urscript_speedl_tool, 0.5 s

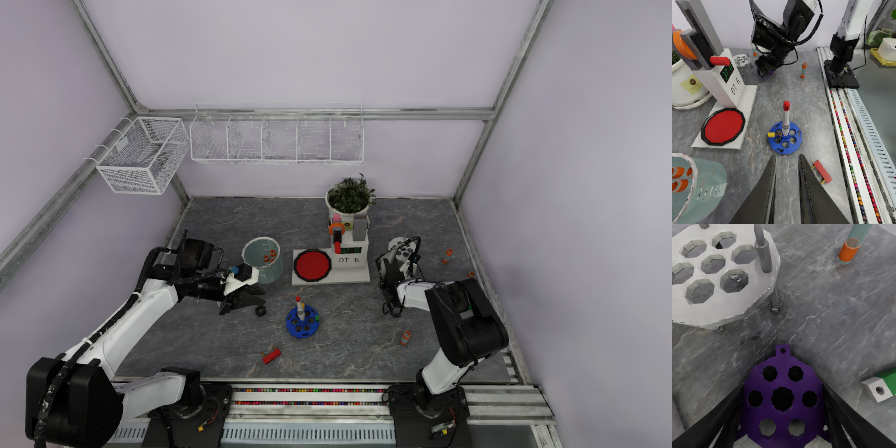R 221 866 469, 33 76 56, 83 5 -56, 75. L -194 694 339, 86 51 6, 7 0 -100, 20. Camera 886, 0 77 64, 100 0 0

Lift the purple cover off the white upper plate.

speedl(in_tool([0.000, 0.001, 0.001, -0.01, 0.00, 0.00]), a=5) # right
rq_move(160) # right
speedl(in_tool([0.000, 0.000, 0.000, 0.00, 0.00, 0.00]), a=5) # left
rq_move(202) # left
